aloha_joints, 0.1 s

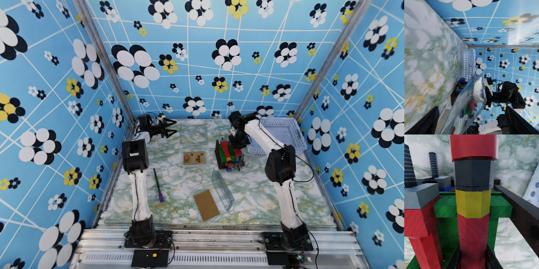R joints 23 135 127 -80 -1 13, 433 -118 99, 5 3 -100, 17 -99 -2, 26. L joints 10 149 112 6 81 -59, 583 246 111, 31 -95 -9, 2 -9 100, 75. Camera -124 65 896, 64 1 -77, 1 -100 0
[0.176, 2.593, 1.959, 0.097, 1.422, -1.034, 0.79, 0.398, 2.349, 2.225, -1.395, -0.019, 0.234, 0.27]

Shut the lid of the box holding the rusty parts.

[0.122, 2.616, 1.981, 0.207, 1.354, -1.151, 0.80, 0.396, 2.313, 2.134, -1.317, -0.017, 0.232, 0.00]
